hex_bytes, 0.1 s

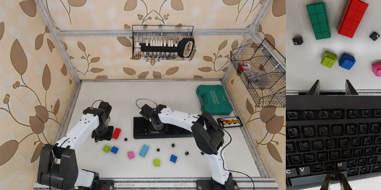R 91 866 426, 15 97 18, 99 -15 -2, 14. L -209 801 341, 0 100 -2, 100 0 -1, 36. Camera 905, -1 78 63, 100 1 0

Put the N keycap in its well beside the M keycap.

80080080080B7F87FDFFF8008008008008008009EA
